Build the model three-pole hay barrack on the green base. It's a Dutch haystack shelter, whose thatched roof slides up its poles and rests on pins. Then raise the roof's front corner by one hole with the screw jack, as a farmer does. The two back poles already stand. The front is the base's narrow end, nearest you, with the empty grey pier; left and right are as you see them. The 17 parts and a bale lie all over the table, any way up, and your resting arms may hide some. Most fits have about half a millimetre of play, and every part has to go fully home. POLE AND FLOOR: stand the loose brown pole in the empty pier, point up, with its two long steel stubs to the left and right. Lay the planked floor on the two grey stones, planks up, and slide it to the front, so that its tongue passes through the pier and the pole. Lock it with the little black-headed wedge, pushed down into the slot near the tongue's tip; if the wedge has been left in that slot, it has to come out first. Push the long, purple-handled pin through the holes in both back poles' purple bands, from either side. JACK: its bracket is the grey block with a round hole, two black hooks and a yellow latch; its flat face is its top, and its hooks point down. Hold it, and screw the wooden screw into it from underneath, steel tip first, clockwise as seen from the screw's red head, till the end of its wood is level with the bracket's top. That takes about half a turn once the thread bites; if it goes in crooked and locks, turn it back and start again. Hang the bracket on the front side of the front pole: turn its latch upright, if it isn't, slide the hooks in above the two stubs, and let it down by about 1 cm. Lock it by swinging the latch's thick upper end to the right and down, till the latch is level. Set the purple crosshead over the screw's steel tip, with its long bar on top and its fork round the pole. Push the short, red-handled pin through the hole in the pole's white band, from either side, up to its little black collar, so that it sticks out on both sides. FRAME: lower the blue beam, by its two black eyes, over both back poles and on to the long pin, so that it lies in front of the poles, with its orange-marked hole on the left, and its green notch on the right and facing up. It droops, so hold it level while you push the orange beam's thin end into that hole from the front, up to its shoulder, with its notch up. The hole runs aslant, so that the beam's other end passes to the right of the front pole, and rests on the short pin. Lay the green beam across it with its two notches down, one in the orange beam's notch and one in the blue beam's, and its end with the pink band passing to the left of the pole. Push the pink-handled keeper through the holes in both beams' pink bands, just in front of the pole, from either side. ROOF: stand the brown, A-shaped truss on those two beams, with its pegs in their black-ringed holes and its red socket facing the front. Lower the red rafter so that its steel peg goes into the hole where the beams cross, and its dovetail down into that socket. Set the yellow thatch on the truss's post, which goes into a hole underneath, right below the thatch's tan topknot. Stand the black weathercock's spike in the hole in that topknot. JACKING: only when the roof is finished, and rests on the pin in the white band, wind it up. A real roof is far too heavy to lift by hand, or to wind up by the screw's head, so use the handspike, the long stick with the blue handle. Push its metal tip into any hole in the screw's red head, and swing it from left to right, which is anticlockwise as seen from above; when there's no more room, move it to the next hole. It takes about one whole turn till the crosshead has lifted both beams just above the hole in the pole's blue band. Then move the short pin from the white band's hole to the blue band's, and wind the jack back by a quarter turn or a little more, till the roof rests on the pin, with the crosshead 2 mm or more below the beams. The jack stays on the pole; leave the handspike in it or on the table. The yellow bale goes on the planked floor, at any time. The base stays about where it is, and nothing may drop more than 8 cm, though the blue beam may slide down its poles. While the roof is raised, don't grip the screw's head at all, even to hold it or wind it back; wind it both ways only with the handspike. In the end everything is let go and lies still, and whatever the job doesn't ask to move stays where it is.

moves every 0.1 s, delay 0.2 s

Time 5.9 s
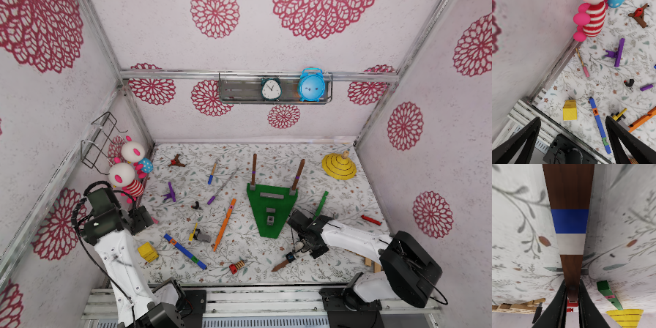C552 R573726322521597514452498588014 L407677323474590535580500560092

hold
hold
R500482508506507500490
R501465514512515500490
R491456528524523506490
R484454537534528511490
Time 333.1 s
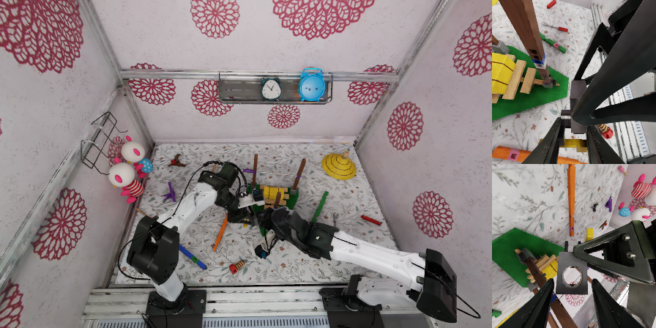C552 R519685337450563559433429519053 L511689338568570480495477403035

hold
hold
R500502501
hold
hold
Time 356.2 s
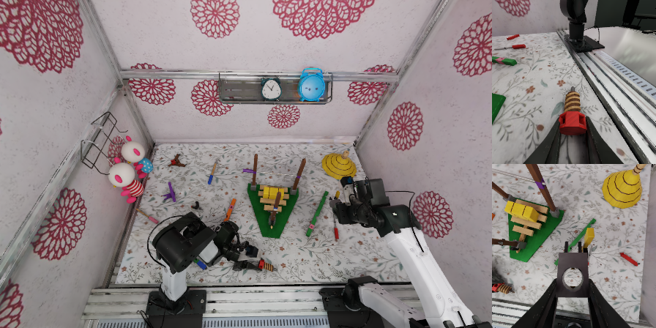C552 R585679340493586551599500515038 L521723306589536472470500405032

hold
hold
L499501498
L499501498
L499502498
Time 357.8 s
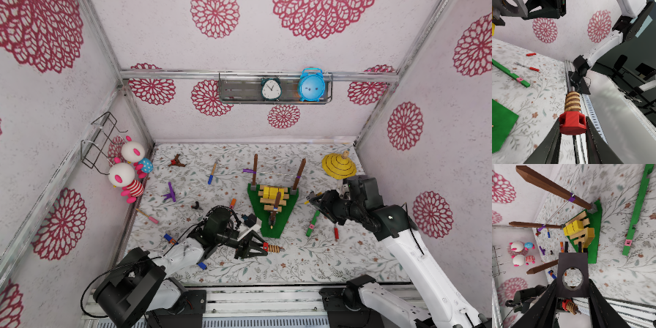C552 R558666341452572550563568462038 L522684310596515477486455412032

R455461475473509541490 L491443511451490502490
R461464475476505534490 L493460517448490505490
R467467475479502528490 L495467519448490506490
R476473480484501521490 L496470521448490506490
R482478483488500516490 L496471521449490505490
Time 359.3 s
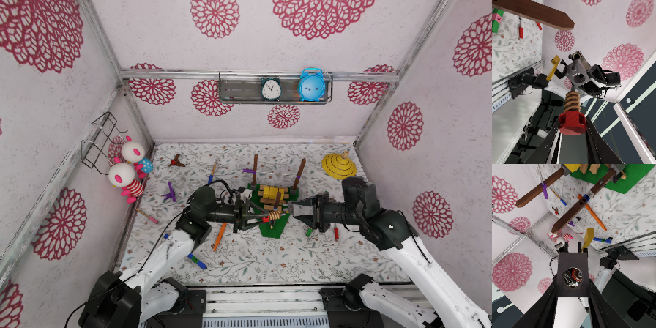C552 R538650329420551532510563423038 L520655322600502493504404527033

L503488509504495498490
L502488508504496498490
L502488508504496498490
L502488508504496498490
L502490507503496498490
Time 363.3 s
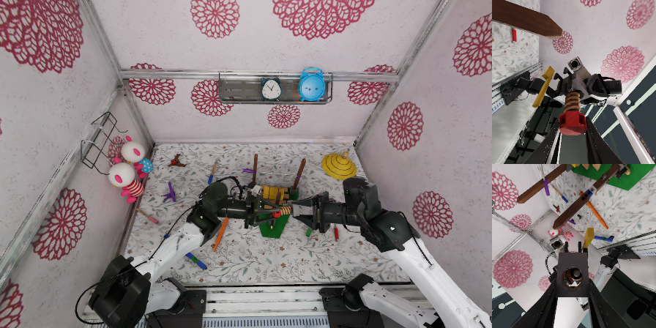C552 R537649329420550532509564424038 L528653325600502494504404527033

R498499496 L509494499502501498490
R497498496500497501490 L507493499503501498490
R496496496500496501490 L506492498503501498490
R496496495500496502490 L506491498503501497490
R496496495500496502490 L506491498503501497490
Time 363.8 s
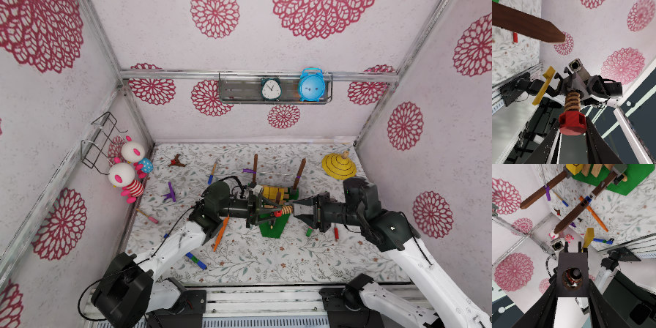C552 R538650330421551534508564423038 L529654326600503495504404528033

R496496495500496502490 L506491498503501497490
R495496495500496502490 L505491498503500497490
R495496495500496502490 L505491497503500497490
R495496495500496502490 L505491497503500497490
R495496495500496502490 L505491497503500497490
R495496495500496502490 L505491498503500497490
R495495495500496502490 L505491497503500497490
R495496495500496502490 L505491497503500497490
R495496495500496502490 L501490495503503496490
R495496495500496502490 L497489493503506495490
R495496495500496502490 L494490493503506495490
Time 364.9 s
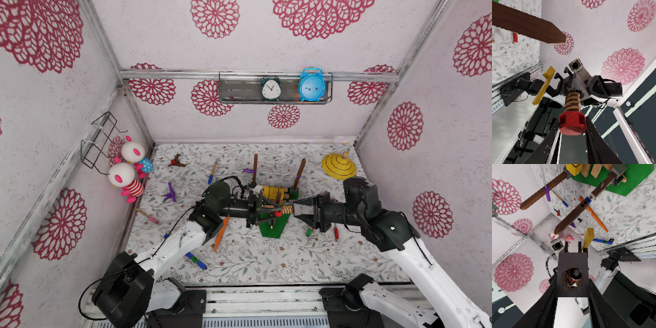C552 R539650330422552534508564423038 L529654326600503494504404528033

R495496496500496502490 L492492495503505495490
R498497499 L490498500501502497490
R501498502 L490504504499500499490
R504501504501503498490 L491506505
R505502505501504497490 L493508504
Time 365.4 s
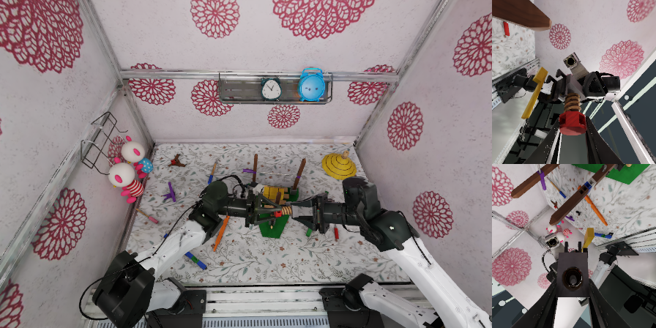C552 R536649327417548528511563423038 L528651325599499489502404526033

R505502504501504497490 L494507504
R505502504501504497490 L495507504
R504502503501503498490 L495508504
R503500502 L496508503
L496507503
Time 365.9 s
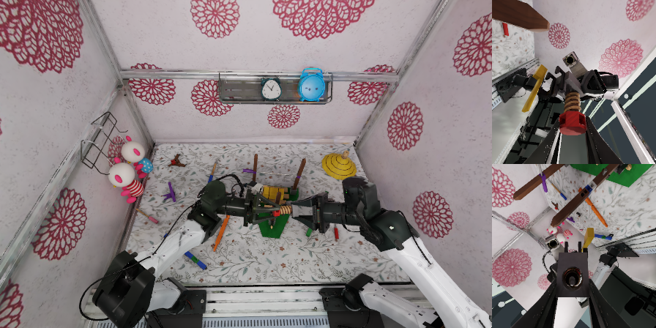C552 R537649328419550530510564424038 L527651325599498488501403526033

L498504501
R500498499 L499502501
R500498499
R500498499
hold
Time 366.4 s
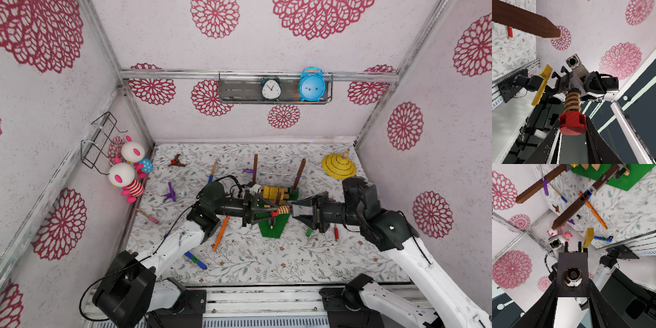C552 R537650329420550531510564424038 L526653326599499490502404528033

hold
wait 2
L495501499499498502490
L490503498498495504490
L487498495500495503490
L486493493501495502490
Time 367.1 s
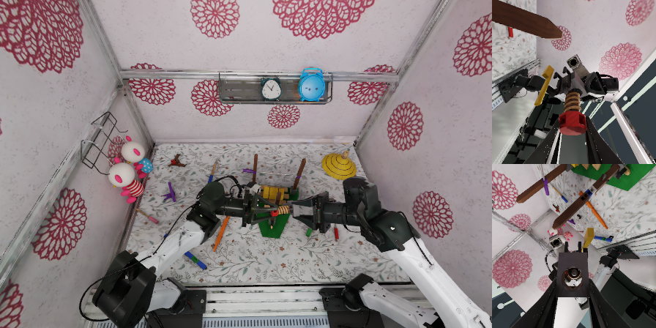C552 R537649328420550532510564424038 L526653326600499490502404528033

L491492495502497501490
L495496497
L498499499
hold
L499498499
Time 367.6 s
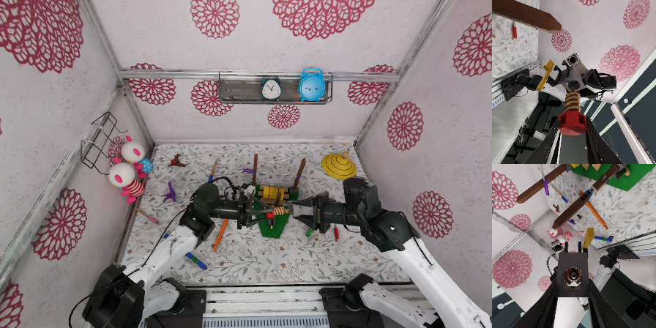C552 R537649328420550532510564424038 L522652324600501494503404528033

L499497499
L499497499
L499496498
L499497499
hold
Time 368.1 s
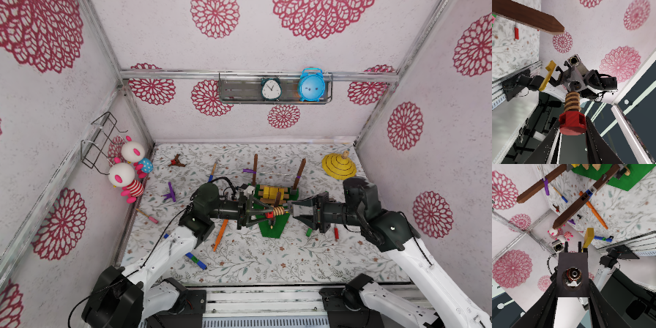C552 R537649328420550532510564424038 L522652324600502495503404528033

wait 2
L504498502501500498490
L507496505
L512497505
L515499505
L516497503
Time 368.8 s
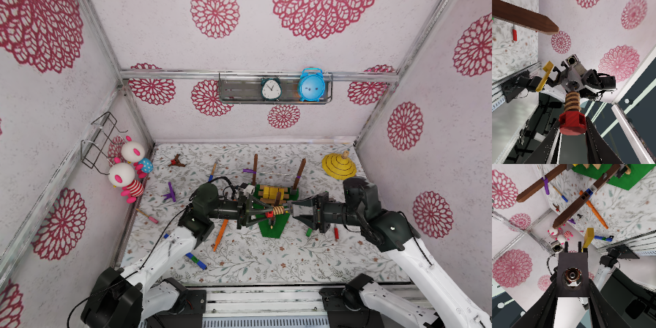C552 R537649328419550532510564424038 L522651325600501496502404526033

L515494503
L513493504
L512494504
L512494504
L512494504
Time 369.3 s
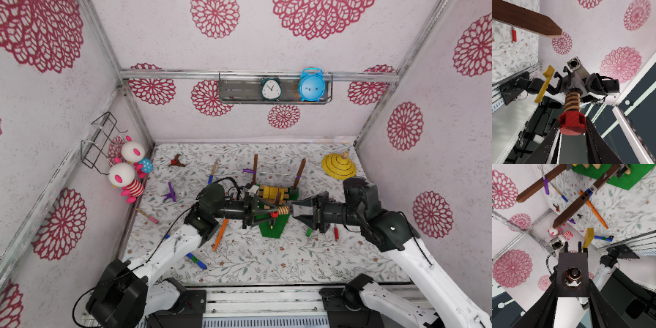C552 R537649328419550532510564424038 L526653325600502495503404527033

L512495502500502498490
L512496501
L511496500
R498500498 L510495499
R497499498 L509494499
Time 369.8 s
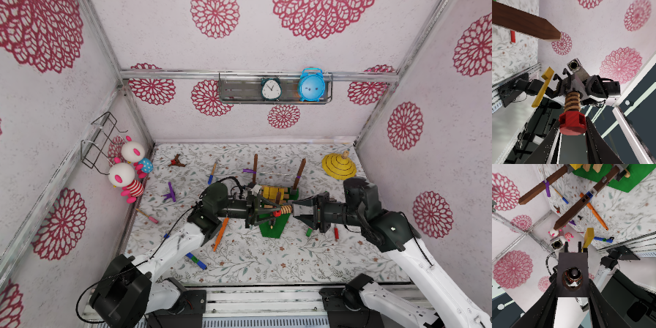C552 R538649329420551533509564424038 L528653326600501495503404527033

R497499498 L509494499
R498499499 L509494499
R498499499 L509494499
R497499498 L508494499
R496499497 L507494498
R496499497 L507494498
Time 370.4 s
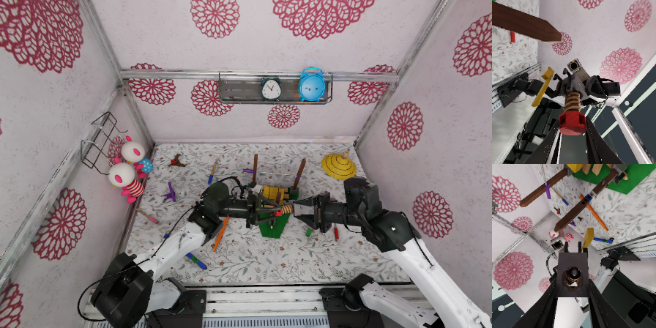C552 R538650329421551534509564424038 L529653326600501495503404528033

R496499497 L507494498
R496499497 L507494498
R496499497 L507494498
R496499497 L507494498
R496499497 L507494498
R496499497 L507494498
R496499497 L507494498
R496499497 L503494496501504498490
R496499497 L499493493501506498490
R496499497 L495494493501506498490
R496499498 L492494494501506498490
R497500499 L490496497501504498490
L489498500501501499490
R500502501 L492499499
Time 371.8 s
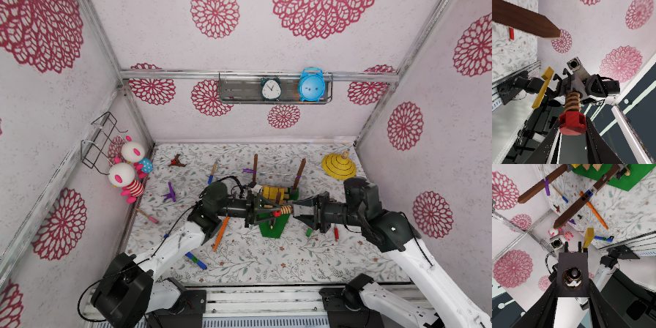C552 R537649328419550532510565424038 L528653326600500493503404528032

R502503502 L494500499
R503505502498502498490 L496501499
R503505502498502498490 L496502499
R504505502498502498490 L496502499
R504504501498502498490 L497501498
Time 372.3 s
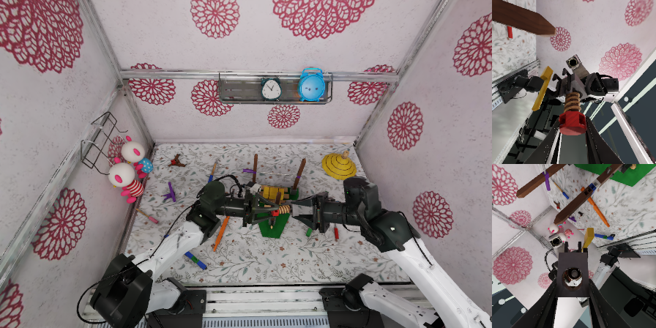C552 R536648328418548531510565425038 L526652326600500491502404527032

R504503502499503498490 L498500499
R504502502500503498490
R504501503500503499490
R503500503
R503500503
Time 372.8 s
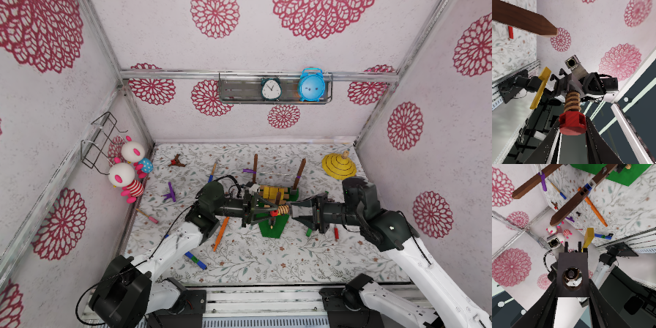C552 R536649327418550529511563423038 L526652326600500492502404527032

R502499502
R501499501
hold
hold
hold
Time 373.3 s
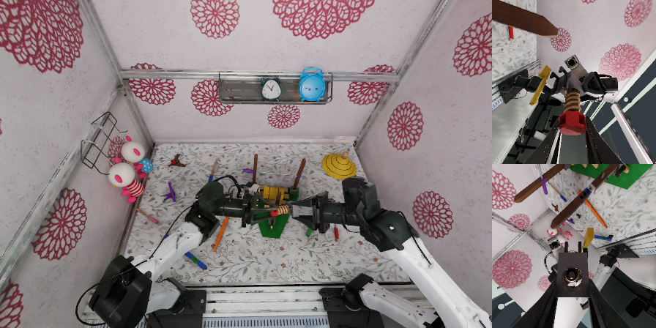C552 R537650328419550531510563423038 L526652325600500492502404527032

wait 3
L501501500500499501490
L502502501500497503490
L505500500500497502490
L507497499501497501490
L509496501
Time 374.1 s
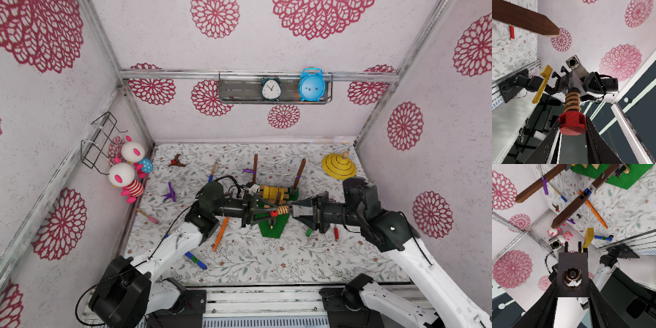C552 R537649328419550531510564423038 L525652325600501492503404528032

L510496501
L510496503
L511496504
L511497504501500500490
L512499503
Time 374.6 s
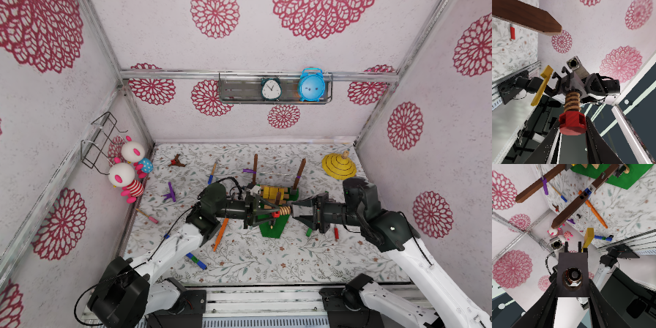C552 R537649328419550531510564423038 L527652325600501494503404528032

L510499503
L509498503
L508499503
L508498503
L508499502
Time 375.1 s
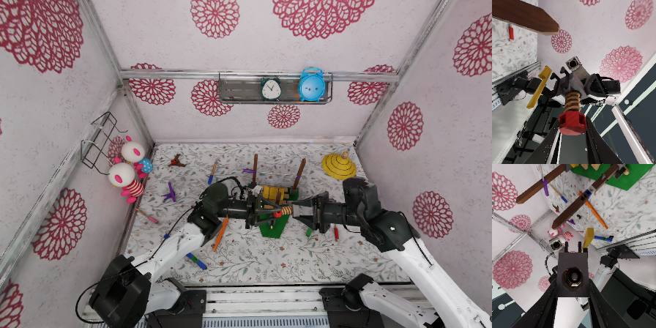C552 R537649328420550532510564423038 L528652325600501494503404528032

L508499502
L507499501
R497499498 L505499500
R496499497500497501490 L503499499
R495499496500496501490 L502498499
R495499496500496501490 L502498498
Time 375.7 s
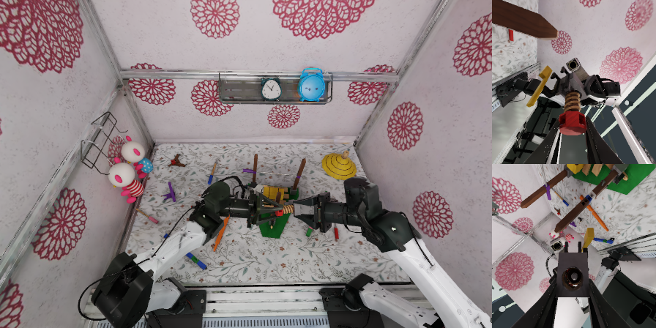C552 R539650329421551534508564424038 L530652326600501495503404528032

R495499496500496501490 L502498498
R495498496500496501490 L502498499
R495498496500496501490 L502498499
R495498497500496501490 L502498499
R495498496500496501490 L502498499
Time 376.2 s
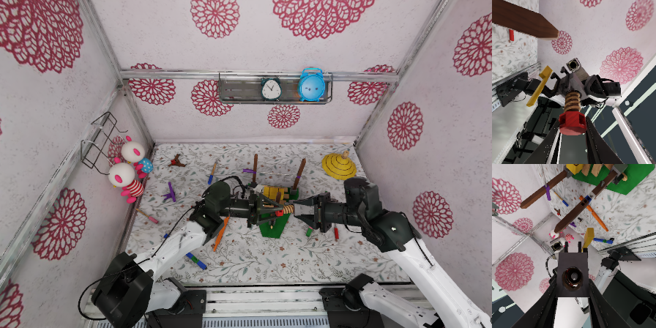C552 R539650329421551534508564423038 L530653326600502495503404528032

R495498496500496501490 L502498499
R495497496500496501490 L501497499
R496501494495496500490 L499510500519503505490
R498504491490496499490 L496524500537504509490
R498502491488496499490 L496522502551505511490
R498498490488496500490 L495518503557504511490
R498496492488496501490 L495513505559503511490
R500495493489497500490 L495509505560503511490
R499496492488497500490 L495507507561501511490
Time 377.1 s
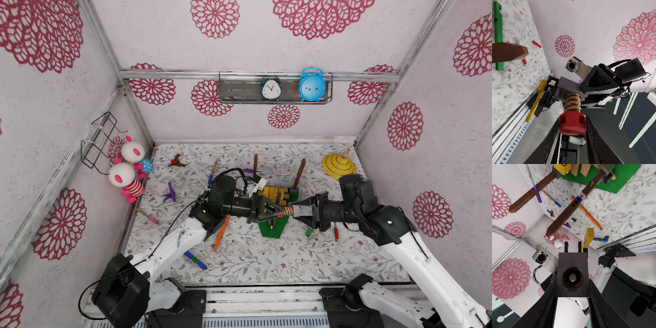C552 R538652329422556528511556418038 L530655327599513492511403480032

R498497491488497500490 L494505508562501511490
R498496490488496501490 L495501509563501511490
R498496490487496501490 L495497511564501510490
R497496490487496501490 L496494512565500510490
R497496489487496501490 L496491512565500509490
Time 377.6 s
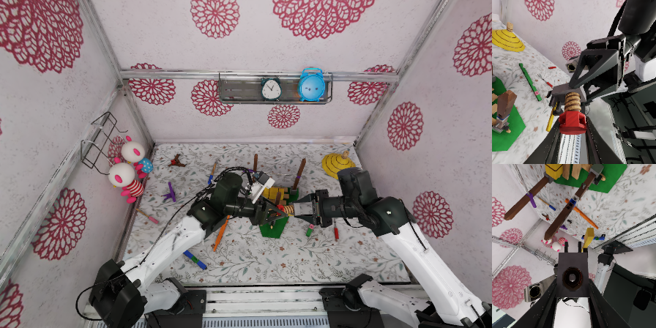C552 R539652330424561523511547412038 L531654328596527502518443420033

R497496488487496501490 L496488511565500508490
R497497487486495502490 L496486511565500508490
R497499487485495501490 L496485510565500507490
R498501486484495501490 L497484509566500506490
R498501487485496500490 L498481508566501505490
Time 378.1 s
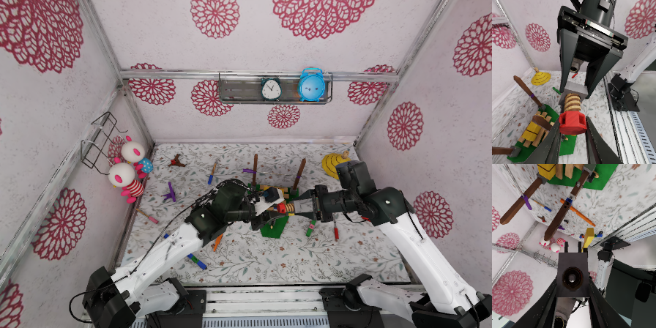C552 R539650331424563517512538408038 L531652330592532521517516403033

R499500486485496500490 L498478506566501505490
R498499487485496500490 L498476504566502504490
R498500487485496500490 L498474502567502503490
R498500487485496500490 L498474499567503502490
R499500486485495500490 L499473496566503502490
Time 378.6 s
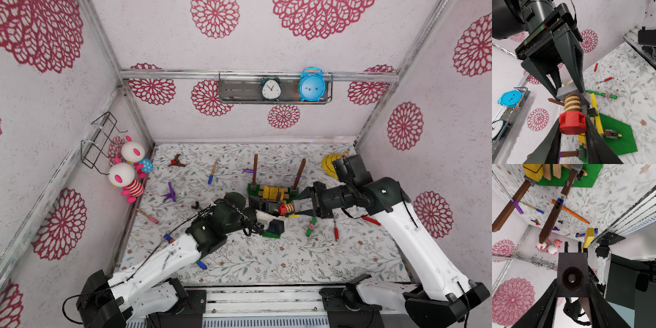C552 R539650331425566509513527405038 L532651330590522537505580440033

R499500486484495501490 L499476493563504502490
R498500486484496501490 L499480492559505502490
R499500487484496500490 L498487493550504502490
R500501488484497499490 L499493494541504502490
R500500488484497499490 L499494495530504501490
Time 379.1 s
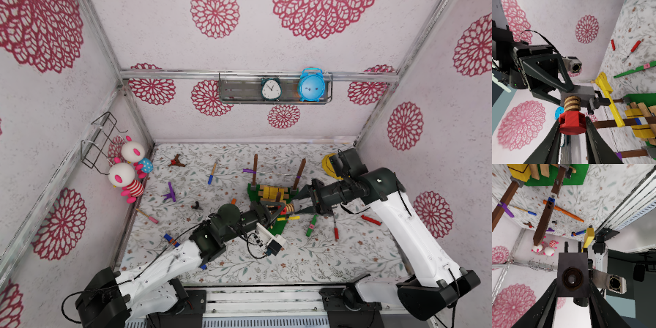C552 R538650331426567500515516402038 L532650329591505542492599506033

R500500488484497500490 L498496495523504501490
R499499492486498500490 L497498496515504500490
R498500496488498500490 L497502498509503500490
R498501495490499500490 L497502497505503499490
R499501494492499501490 L498502496502504499490
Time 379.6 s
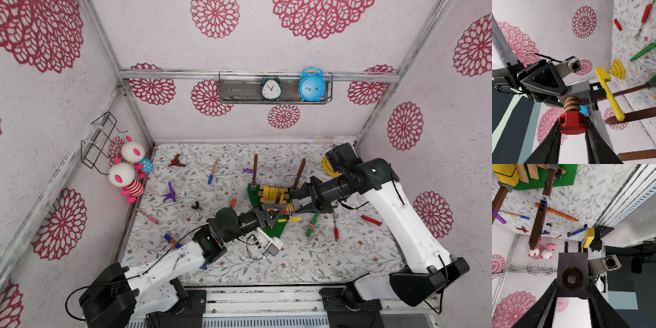C552 R538650331427568492515505401038 L532650329591496541487592537032

R499500492493499501490 L498502495501504499490
R499500492493499501490 L498502495501504499490
R499500492493499501490 L498502495500504499490
R499500492493499501490 L498502495500504498490
R499500493494499501490 L498502496500503499490
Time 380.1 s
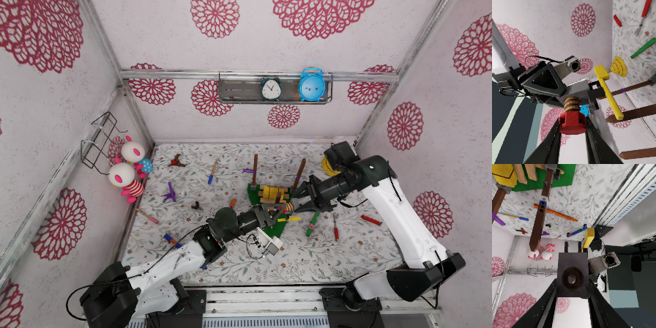C552 R538650332428568491515503401038 L532650329591496541486591540032

R500500495496499500490 L498501497
R500499497
R500499498
hold
L499501501
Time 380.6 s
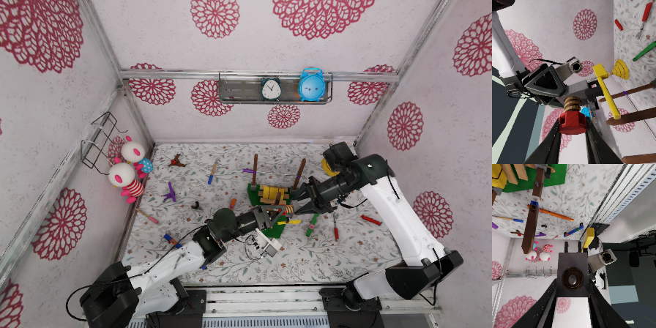C552 R538651330428568486516497401038 L532650328593495537489590542032

hold
L499501501
L498501502
L499501502
L499501502
